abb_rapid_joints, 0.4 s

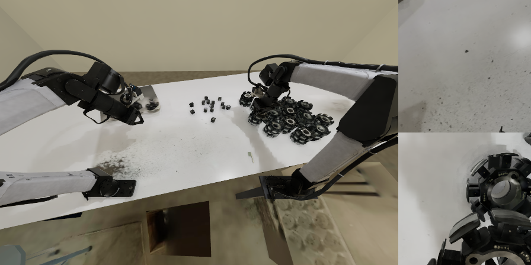R joints 14 106 88 -67 1 0, 355 -312 120, 9 1 -100, 24 -97 1, 34. L joints -25 74 69 -64 1 1, 256 284 191, 33 -15 -93, -43 -90 0, 47. Camera -61 1 573, 54 1 -84, 0 -100 -1
T_ROB_R: MoveAbsJ [13.9,105.8,88.1,-67.2,1.1,0.5], vmax, fine, tool0;
T_ROB_R: g_MoveTo 34.1;
T_ROB_L: MoveAbsJ [-24.6,74.0,68.9,-64.3,0.5,1.4], vmax, fine, tool0;
T_ROB_L: g_MoveTo 46.7;

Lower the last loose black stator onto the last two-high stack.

T_ROB_R: MoveAbsJ [10.8,103.2,86.4,-64.7,0.1,-3.6], vmax, fine, tool0;
T_ROB_R: g_MoveTo 0.0;
T_ROB_L: g_MoveTo 47.0;
